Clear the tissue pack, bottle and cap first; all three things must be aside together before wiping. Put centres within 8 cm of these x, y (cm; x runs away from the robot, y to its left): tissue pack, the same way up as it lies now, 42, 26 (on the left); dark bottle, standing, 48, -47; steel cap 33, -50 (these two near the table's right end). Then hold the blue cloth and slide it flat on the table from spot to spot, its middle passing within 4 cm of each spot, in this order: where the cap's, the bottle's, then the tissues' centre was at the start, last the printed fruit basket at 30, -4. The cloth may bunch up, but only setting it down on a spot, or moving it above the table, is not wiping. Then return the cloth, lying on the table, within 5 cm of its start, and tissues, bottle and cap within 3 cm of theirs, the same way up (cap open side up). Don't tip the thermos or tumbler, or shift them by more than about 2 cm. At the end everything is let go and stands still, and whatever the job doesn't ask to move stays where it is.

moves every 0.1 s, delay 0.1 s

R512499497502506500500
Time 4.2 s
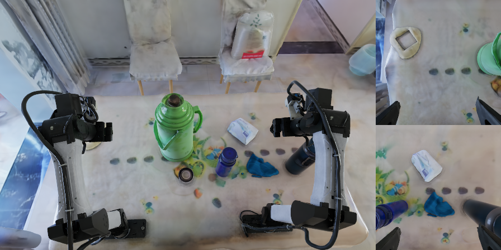C557 R594670354497588547600500506092 L422667347497588548600501504092

R523497495503512500500
R542500490506522499500
R554501487509529499500
R562505482510534498500
R565509481510536498500
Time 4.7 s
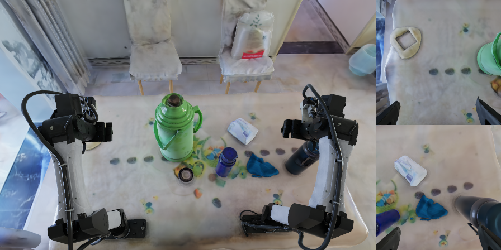C557 R610672351511584553598500480092 L422667347497588548600501504092

R560508480508534498500
R554504480507532498500
R540505486505524498500
R529508490504519498500
R516506493503512499500
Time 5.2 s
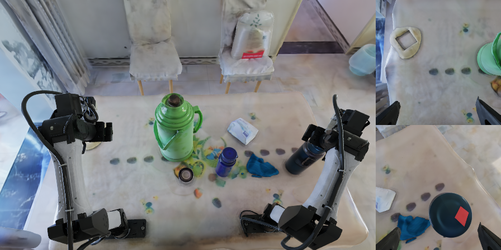C557 R631678346533580550584500445092 L422667347497588548600501504092

R508501493502508499500
R505495494502505499500
R504494495503504498500
R503494496503503498500
R503494496502503499500
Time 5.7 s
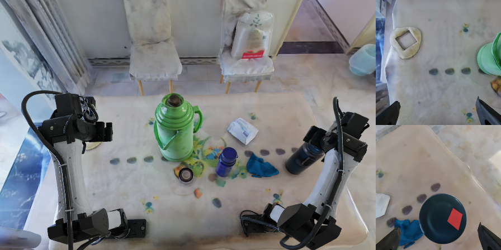C557 R632679345536579550582500442092 L422667347497588548600501504092

R503495496502503499500
R502497498
R501497499
hold
hold
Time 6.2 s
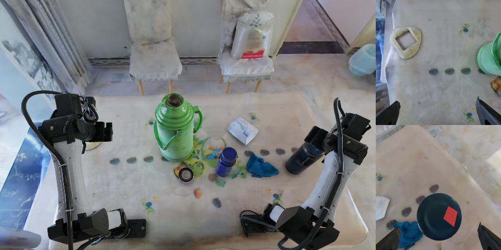C557 R632678344537578550580500440092 L422667347497588548600501504092

hold
R502508504
R504516508
R504527507
R503532506497499501500
R501530504497499502500
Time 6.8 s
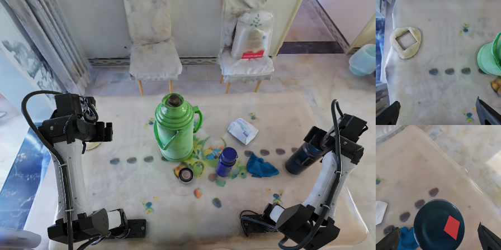C557 R634684347538577551580500440092 L422667347497588548600501504092

R501527504
R500518502
R499512501
R499507501
R499506501
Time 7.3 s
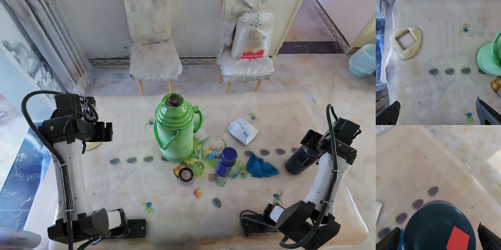C557 R635689347538577551580500440092 L422667347497588548600501504092

R499506501
R499506501
R499505501
R499504501
R499503501
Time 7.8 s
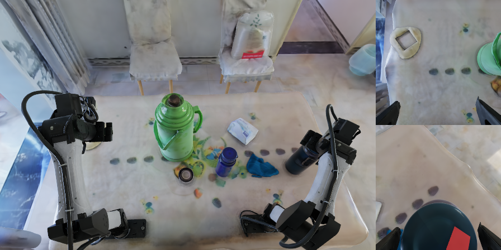C557 R635690347538578550580500440092 L422667347497588548600501504092

R499502501
hold
hold
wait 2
R499500500500500499460
R499500500500500499460
